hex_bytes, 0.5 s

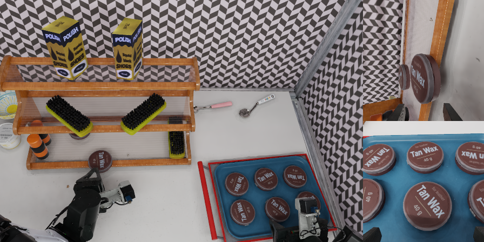R 358 808 237, -14 62 77, 98 1 18, 93. L -170 837 356, 0 40 92, 17 91 -39, 40. Camera 895, 7 83 56, 100 -9 0

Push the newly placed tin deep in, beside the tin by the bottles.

7EA8169FC7F17FC7FA0008087399CE7C37DD80591B
